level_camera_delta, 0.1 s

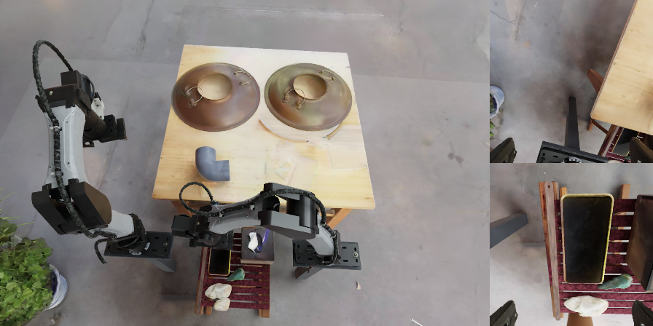R -98 978 223, -3 100 3, 100 3 -6, 92. L -398 732 463, -5 98 19, 97 0 25, 92. Camera 1437, 1 88 47, 100 -1 0

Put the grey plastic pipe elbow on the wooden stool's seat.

R503423518507497496501 L500500500500500500501
